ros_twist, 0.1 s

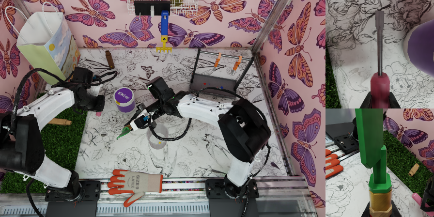R 204 89 156, -38 84 -37, 72 53 46, 20. L 337 235 75, 29 -14 -95, -16 -98 9, 20. Camera -93 -21 849, 47 -2 -88, -2 -100 2

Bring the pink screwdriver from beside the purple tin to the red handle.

right_twist: {linear: {x: 0.048, y: -0.015, z: 0.044}, angular: {x: 0.17, y: 0.24, z: -0.35}}
right_gripper: {position: 0.000}
left_twist: {linear: {x: -0.050, y: -0.038, z: 0.072}, angular: {x: -0.32, y: -0.11, z: 0.37}}
left_gripper: {position: 0.000}
